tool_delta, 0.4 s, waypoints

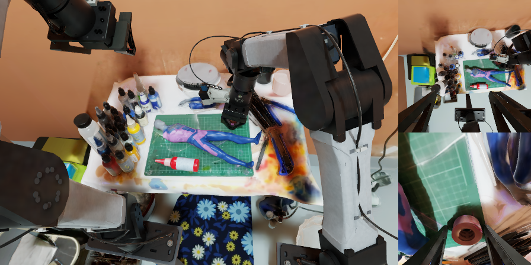R 60 551 447, -13 99 3, 31 1 95, 64. L -195 250 392, 8 89 45, 99 -1 -16, 92. Camera 569, -7 81 59, 100 9 0

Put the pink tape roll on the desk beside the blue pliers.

R500500500500500500494 L500500500
